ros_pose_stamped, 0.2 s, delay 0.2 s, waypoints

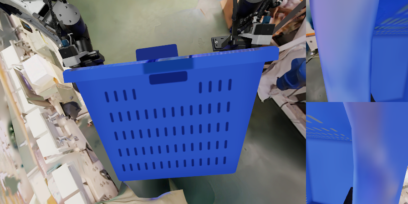R 294 -198 1196, 96 17 -21, 17 -99 -1, 10. L 286 268 1187, 97 -12 -21, -11 -99 5, 10. Camera 460 15 1632, -21 -6 -98, 7 99 -7
right_pose: {position: {x: 0.2942, y: -0.1977, z: 1.1960}, orientation: {x: -0.776, y: -0.064, z: -0.625, w: 0.057}}
right_gripper: {position: 0.0101}
left_pose: {position: {x: 0.2858, y: 0.2677, z: 1.1869}, orientation: {x: 0.776, y: -0.028, z: 0.628, w: 0.054}}
left_gripper: {position: 0.0097}

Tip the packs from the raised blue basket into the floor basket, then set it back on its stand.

right_pose: {position: {x: 0.2731, y: -0.2112, z: 1.1160}, orientation: {x: -0.853, y: -0.057, z: -0.519, w: 0.020}}
right_gripper: {position: 0.0000}
left_pose: {position: {x: 0.2659, y: 0.2692, z: 1.1069}, orientation: {x: 0.853, y: -0.007, z: 0.522, w: 0.024}}
left_gripper: {position: 0.0000}
